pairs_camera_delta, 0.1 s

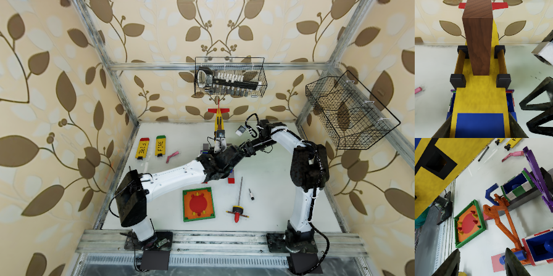R 142 75 842, -88 40 24, 20 -15 97, 46. L 56 47 771, 3 -37 93, 100 -1 -4, 44. Camera 871, -2 -64 -77

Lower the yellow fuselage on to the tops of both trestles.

R: position x=+0 y=+0 z=+0 grip=+1 | L: position x=+1 y=+8 z=+13 rotation rx=+0.4 ry=-0.1 rz=+0.7 grip=-44
